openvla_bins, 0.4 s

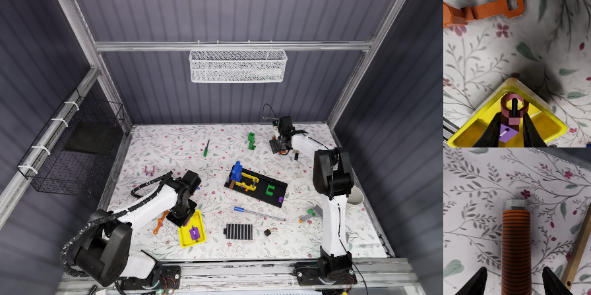R 296 -10 1077, 10 11 99, 95 -29 -6, 63. L -143 281 830, -1 64 77, 53 -65 55, 25. Camera 872, 0 -63 -78

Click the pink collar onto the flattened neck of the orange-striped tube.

128 129 128 128 128 128 171 128 128 128 128 128 128 67
